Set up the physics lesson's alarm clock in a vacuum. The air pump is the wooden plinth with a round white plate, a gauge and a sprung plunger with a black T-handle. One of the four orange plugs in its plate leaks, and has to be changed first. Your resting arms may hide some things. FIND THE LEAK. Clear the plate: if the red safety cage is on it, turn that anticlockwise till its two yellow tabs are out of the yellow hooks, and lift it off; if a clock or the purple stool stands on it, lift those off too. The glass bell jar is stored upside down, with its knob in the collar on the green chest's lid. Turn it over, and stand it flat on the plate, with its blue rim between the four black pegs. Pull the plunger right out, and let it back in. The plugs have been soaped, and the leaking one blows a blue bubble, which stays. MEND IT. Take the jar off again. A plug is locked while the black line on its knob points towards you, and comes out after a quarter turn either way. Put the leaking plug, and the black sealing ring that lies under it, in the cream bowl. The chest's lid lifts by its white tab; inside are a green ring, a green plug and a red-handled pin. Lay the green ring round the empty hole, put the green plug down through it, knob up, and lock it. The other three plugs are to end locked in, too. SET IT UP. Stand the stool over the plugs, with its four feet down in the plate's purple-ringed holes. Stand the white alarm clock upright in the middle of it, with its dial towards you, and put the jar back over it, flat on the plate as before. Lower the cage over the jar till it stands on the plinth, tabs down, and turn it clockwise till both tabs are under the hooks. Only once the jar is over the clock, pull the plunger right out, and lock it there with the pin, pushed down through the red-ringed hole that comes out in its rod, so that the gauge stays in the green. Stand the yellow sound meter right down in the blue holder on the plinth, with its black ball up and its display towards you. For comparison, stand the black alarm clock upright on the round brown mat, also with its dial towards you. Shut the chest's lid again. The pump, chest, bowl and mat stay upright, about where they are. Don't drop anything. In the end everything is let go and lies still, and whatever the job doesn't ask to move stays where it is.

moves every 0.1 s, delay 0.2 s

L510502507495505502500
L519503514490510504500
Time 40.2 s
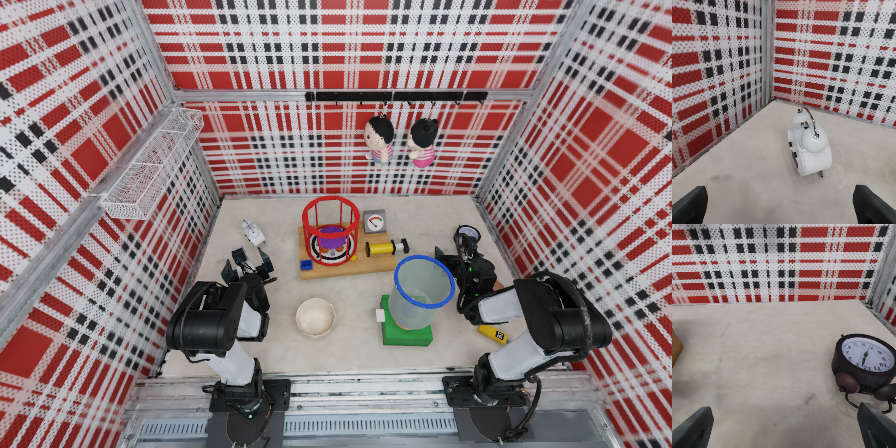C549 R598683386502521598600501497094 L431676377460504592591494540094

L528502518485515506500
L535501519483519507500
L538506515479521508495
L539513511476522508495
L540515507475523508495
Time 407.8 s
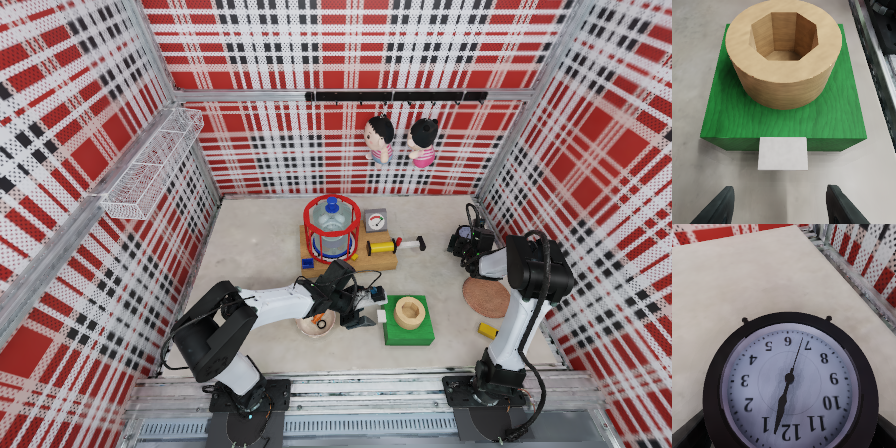C549 R626705410527552581595500468090 L530692333576565499499500400060

R504491508
R504491508
R504491508
R503493506
R502497503
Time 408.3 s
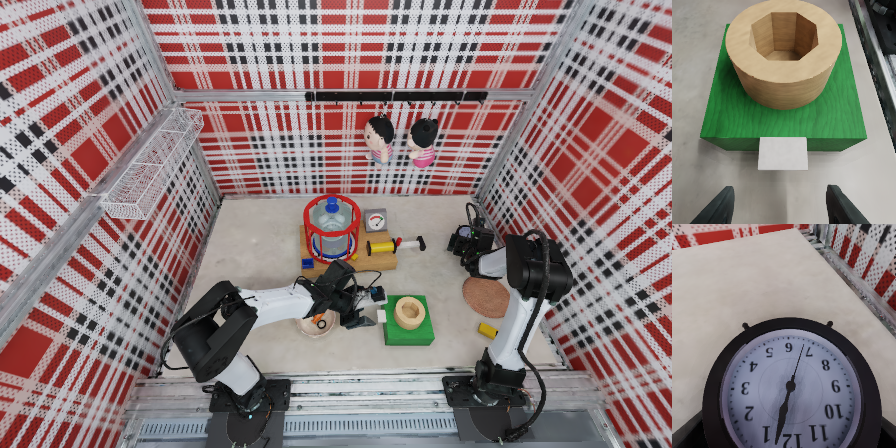C549 R627704411527551582595500468090 L530692333576565499499500400060

hold
hold
hold
hold
R500500500499500500484
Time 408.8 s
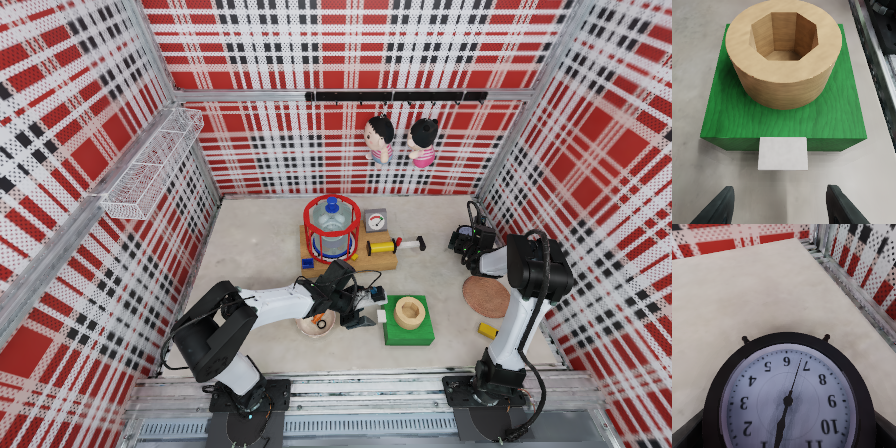C549 R627703413527550583595500469090 L530692333576565499499500400060

R500500500499500500484
R500500500499500500488
R500500499500500501488
R500500499500500500488
hold
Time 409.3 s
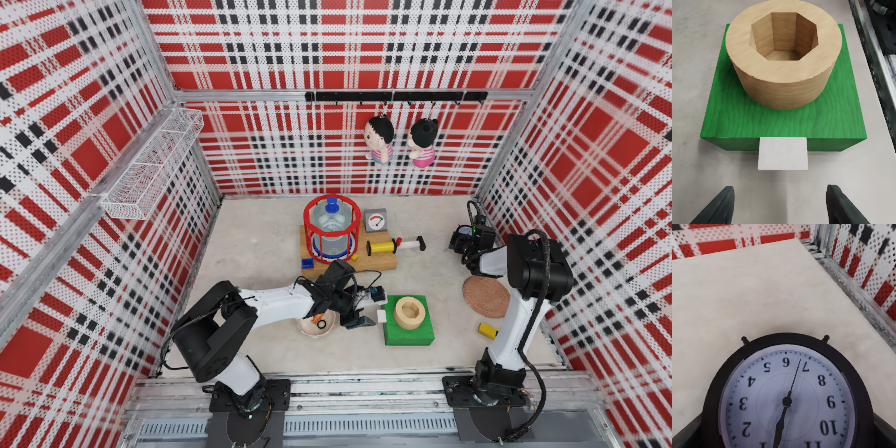C549 R627703413526550583595500469086 L530692333576565499499500400060

hold
R500496499
R500492499
R500485499
R500478499
R500479499
R500480500
R501480503503500500490
R501480504504500500490
R501480504504500499490
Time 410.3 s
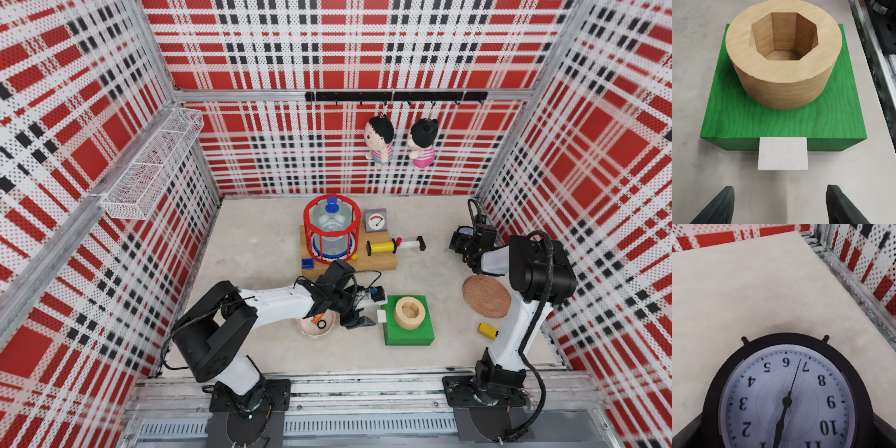C549 R627702411526553581595500469086 L530692333576565499499500400060

R501480504504500499490
R501481504505500499490
R501483505505500499490
R501487505505500499490
R501492504503500499490
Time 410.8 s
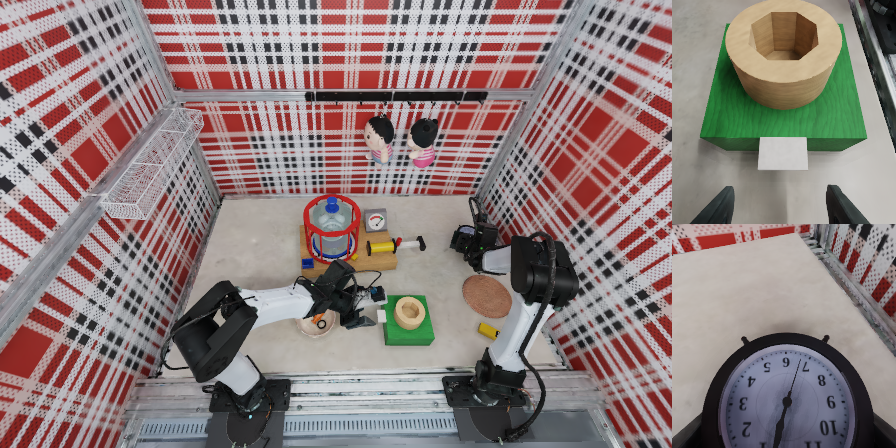C549 R627700411526553581595500470086 L530692333576565499499500400060

R501494504
R501494503
R501495503
R501497501
hold
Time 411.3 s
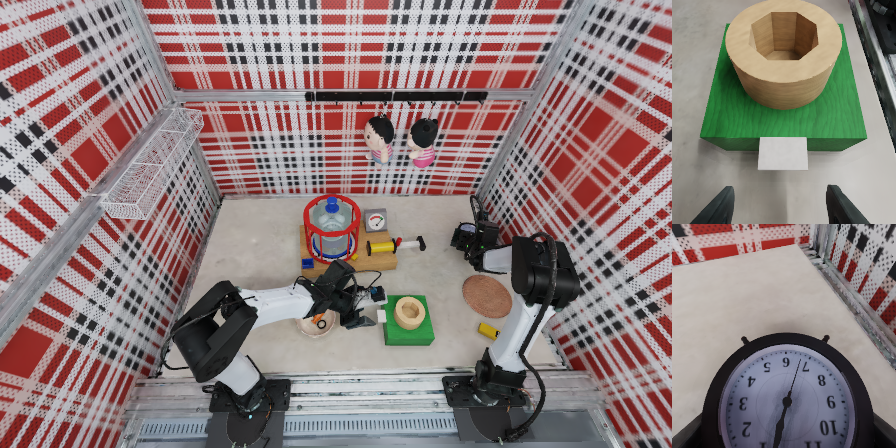C549 R627698412526551582595500470086 L530692333576565499499500400060

hold
hold
hold
R499489501499502505490
R498477501498503511490
R496472501497505517490
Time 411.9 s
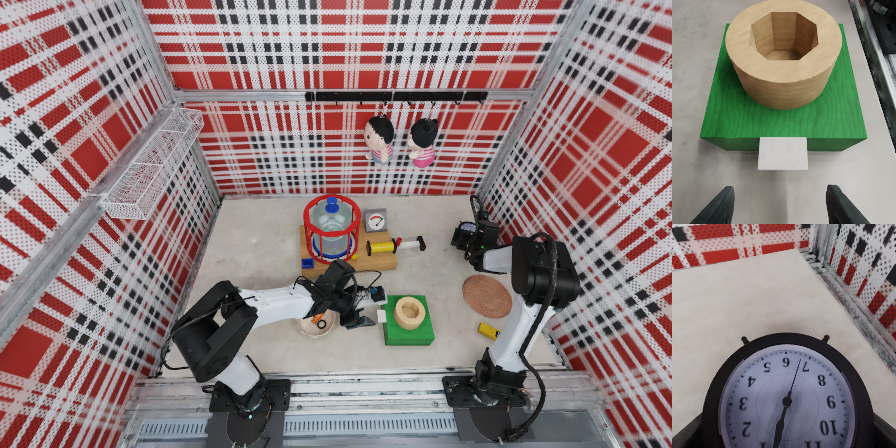C549 R628697413526551582595500470086 L530692333576565499499500400060

R494474498495507523490
R491490493490508526490
R489504488486509529490
R488512484484510529490
R488513482483511529490
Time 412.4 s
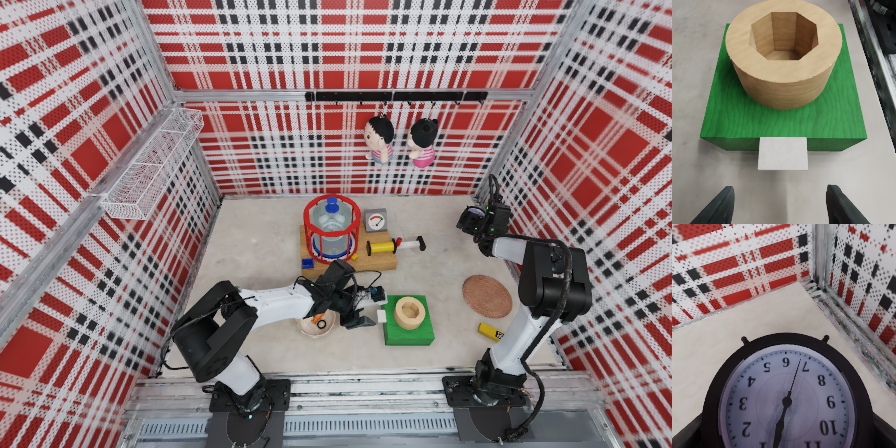C549 R627680416522551583592518464086 L530692333576565499499500400060

R488510482484512529490
R488506483485512528490
R488505482485513528490
R488506481485513527490
R488508481484514527490
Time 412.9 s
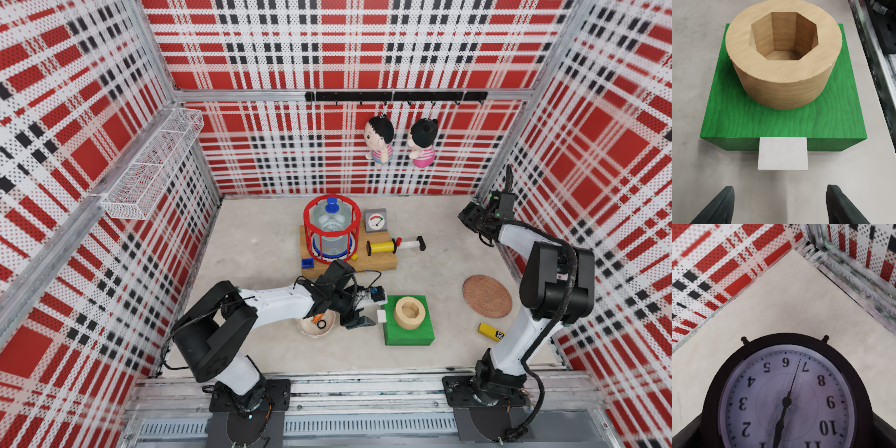C549 R624677414513567573576541449086 L530692333576565499499500400060

R488510480483514527490
R487512481483515526490
R487517480482516526490
R486523480480516526490
R487527480478516526490
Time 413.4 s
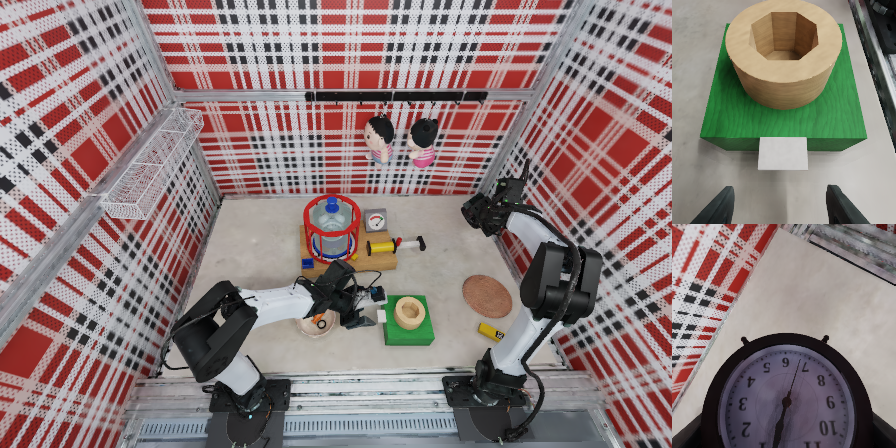C549 R622671413506574567556554437086 L530692333576565499499500400060

R487530481477516525490
R487532480477517525490
R487532479476517524490
R487532478476518524490
R487531479476518524490
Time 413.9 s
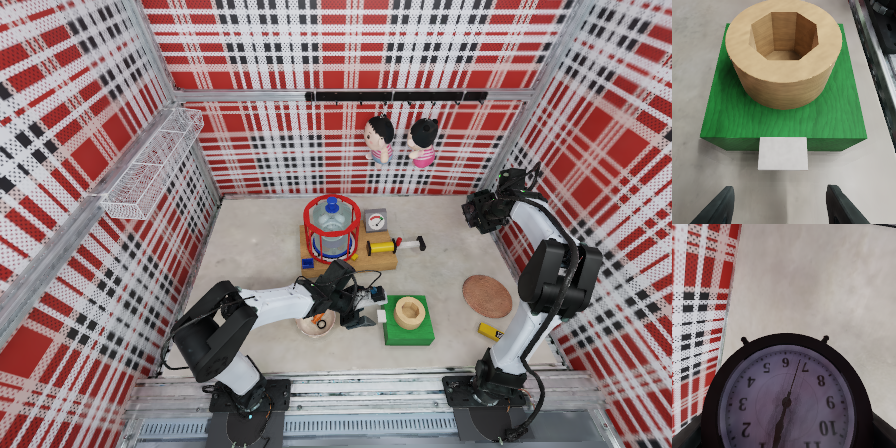C549 R620669411497581558529557423086 L530692333576565499499500400060

R487532478475518523490
R486533479474518523490
R486534479474519522490
R485535477473519522490
R486536476473519522490
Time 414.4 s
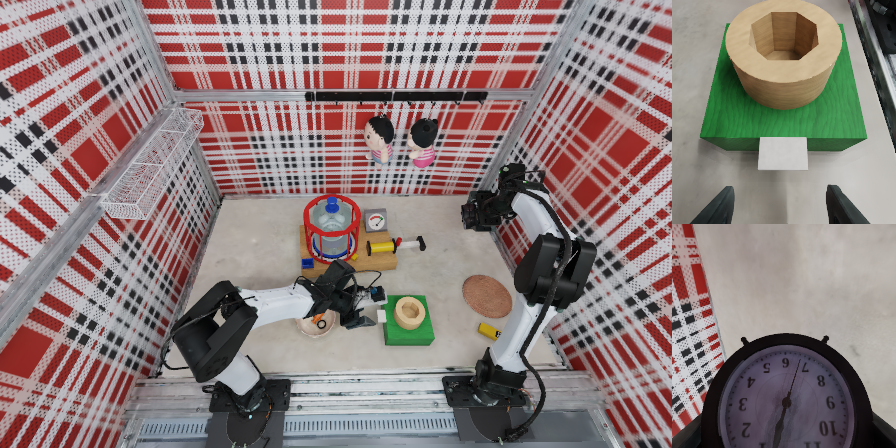C549 R618670410488587548500548413086 L530692333576565499499500400060

R486537477473520521490
R486538477472520521490
R485541477471520520490
R485542477472519519490
R487538476475515516490
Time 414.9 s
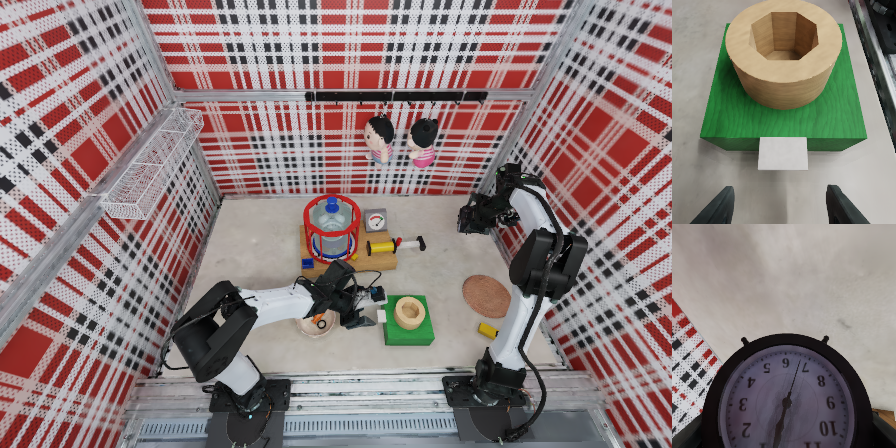C549 R615674409479591536471530409086 L530692333576565499499500400060

R488536477478511513490
R490533479481508510490
R491533481482506509490
R491534480482505509490
R491535481483504508490
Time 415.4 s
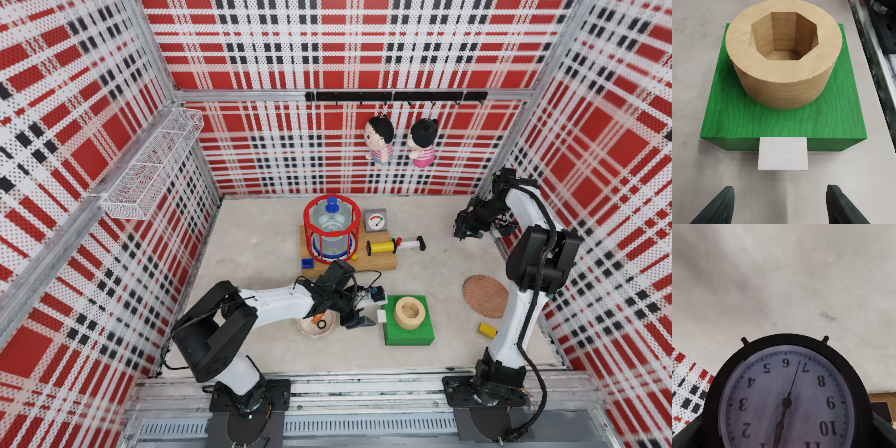C549 R614679408475592530458518411086 L530692333576565499499500400060

R491534480483504508490
R491533480483504508490
R491532480484503507490
R491532479484503507490
R491529479485502507490
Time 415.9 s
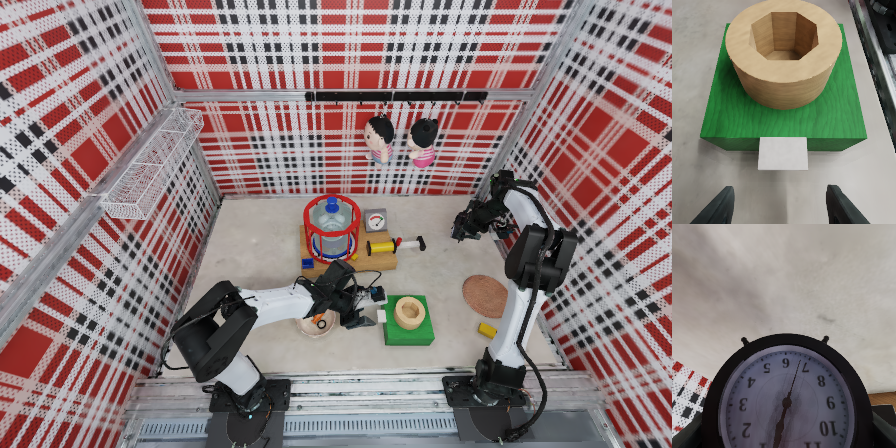C549 R614682408473592529454514412086 L530692333576565499499500400060

R491529478484502507490
R491529478484502506490
R491529477484501506490
R492527478485501506490
R493519481488501504490
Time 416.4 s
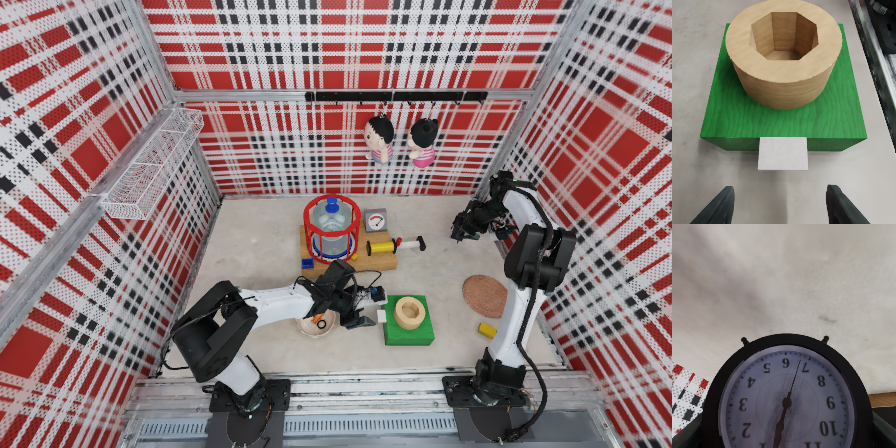C549 R614684409472592528453512413086 L530692333576565499499500400060

R495509486492500503490
R497501492496500501490
R498498496
R499498498
R500498500
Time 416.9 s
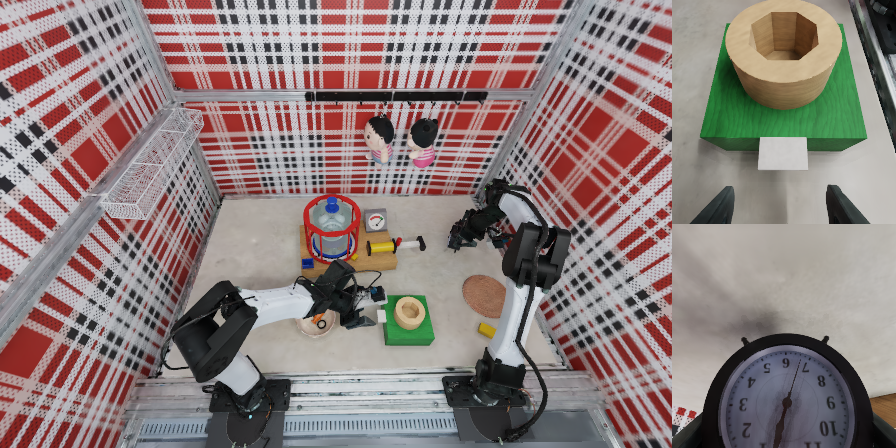C549 R612690403468593517452500412086 L530692333576565499499500400060

R500498501
R500498501
R500498501
R501498501
R501498501
R501498501
R500498501
R501498501
R501503501501500501490
R501508501
R500510501501500502490
R500512501
R501511502
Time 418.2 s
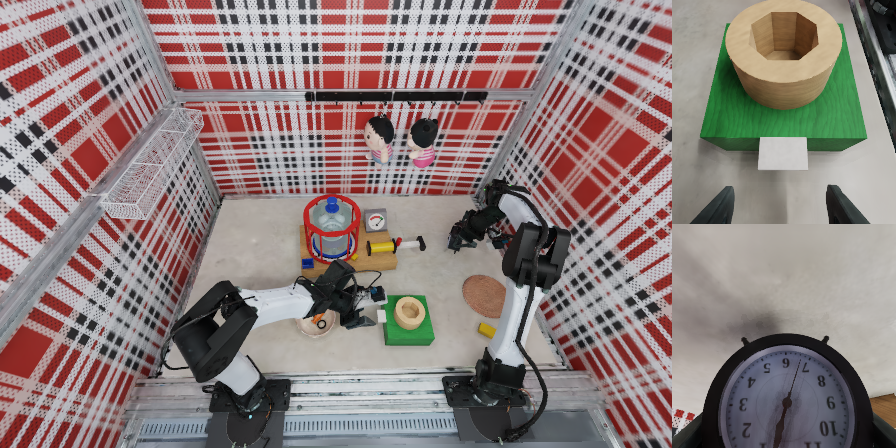C549 R612691403468593517452499412086 L530692333576565499499500400060

R501512502
R501511501
R500512500
R500511501
R501510501
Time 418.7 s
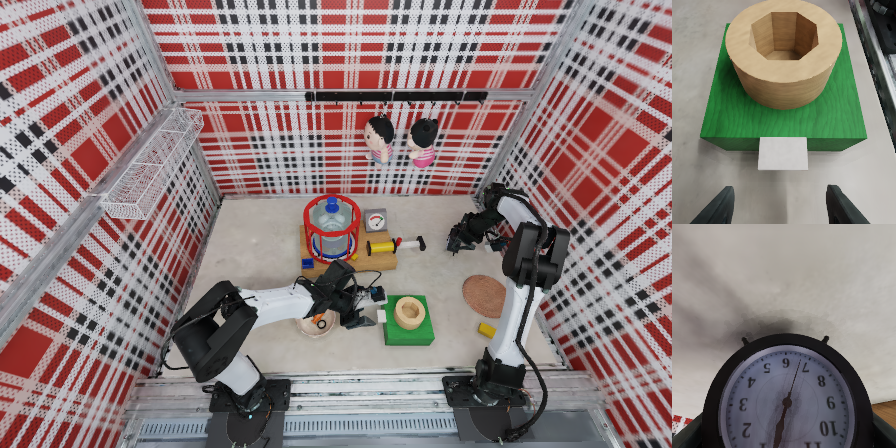C549 R612694403468593517452499412086 L530692333576565499499500400060

R501508501
R500507501
R500507500
R500507499
R500506499
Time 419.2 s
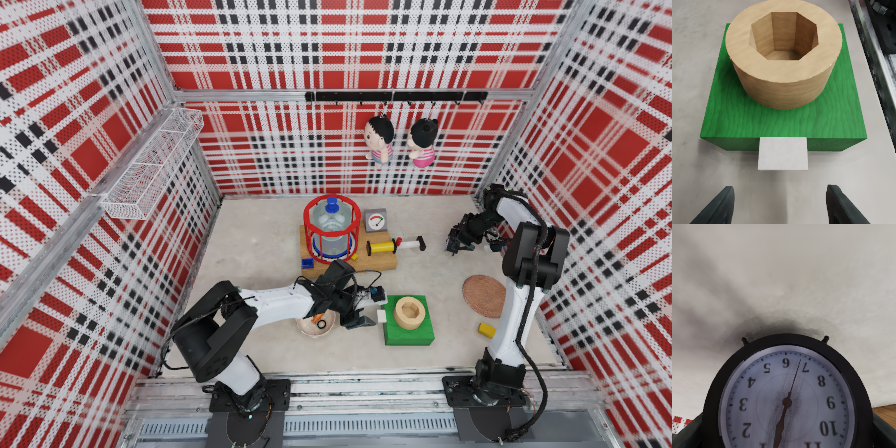C549 R612694404468593518452500412086 L530692333576565499499500400060

R500505499
R500504500
R500503500
hold
R500502499
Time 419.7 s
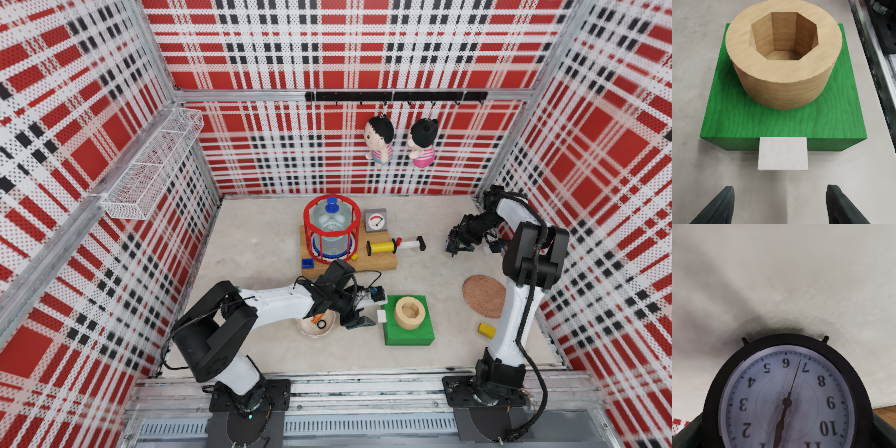C549 R612696404466592518451499413086 L530692333576565499499500400060

R500502499
R500502499
hold
R500502499
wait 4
R500502500499500500514
R500502500499500500508
R500502499499500500507
hold
R500496500
R500496500
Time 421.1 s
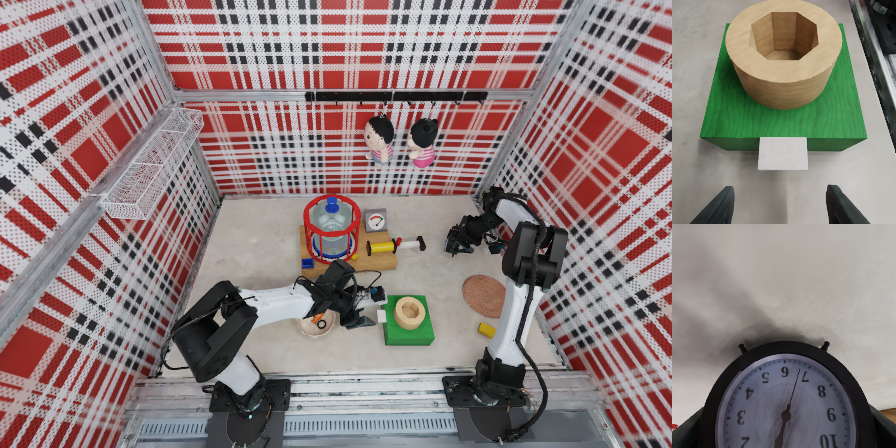C549 R612697403466593517452498413093 L530692333576565499499500400060

R503486498
R506476496
R509464494502498498500
R511455494503496496500
R507454492504491493500
R503455490505486491500
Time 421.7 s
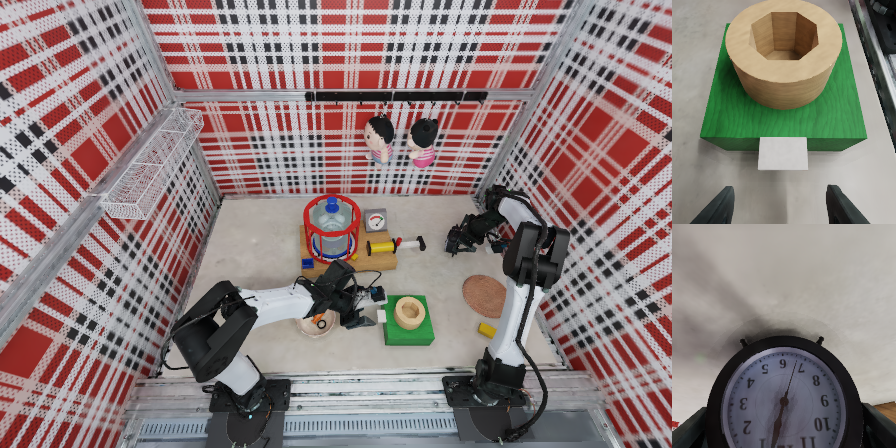C549 R613694403466593516452497412093 L530692333576565499499500400060

R500459489505483488500
R499462489506481487500
R497466491506479486495
R495468492506479486495
R496469494506478485494
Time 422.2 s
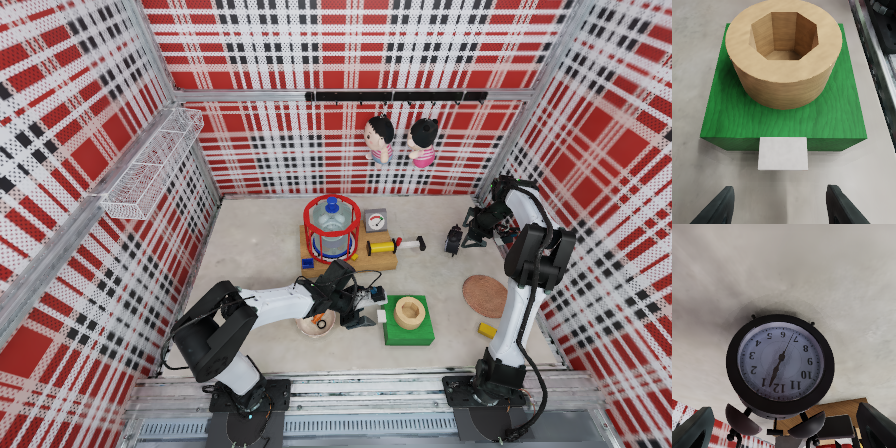C549 R614684400472595513470504405091 L530692333576565499499500400060

R498470494507477485500
R498471495507476484500
R498472495507476483500
R498473497506475483500
R499474498506475483500
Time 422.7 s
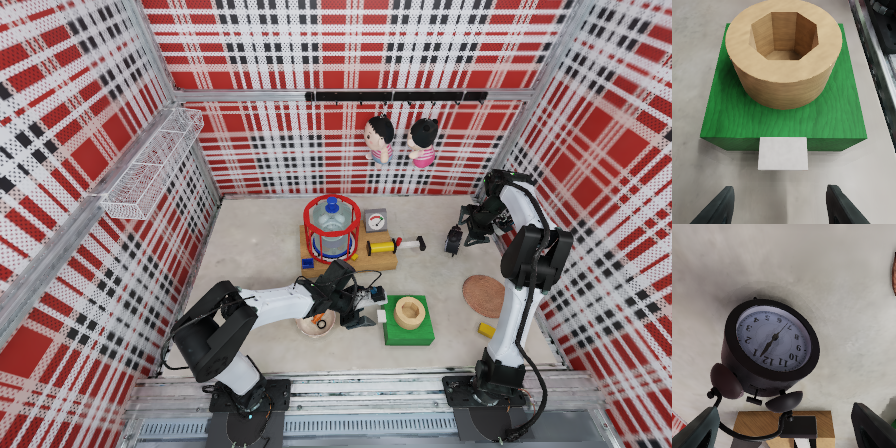C549 R611680398481598510496509401086 L530692333576565499499500400060

R500475499506475483494
R501477499506475483494
R500478500506474483494
R500478500505474483500
R500480501505474483500
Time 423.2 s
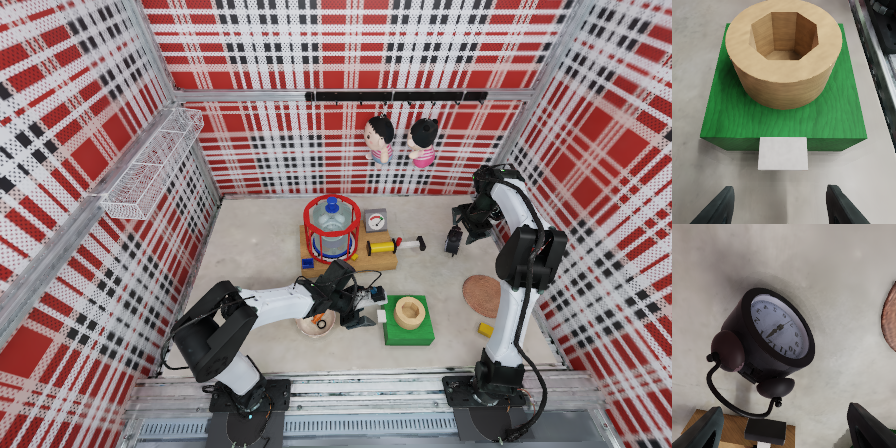C549 R609678398494599508528510404080 L530692333576565499499500400060

R501482502504475483500
R501484503504475484500
R502486504504475484500
R502489505503475483500
R501491507503475483500
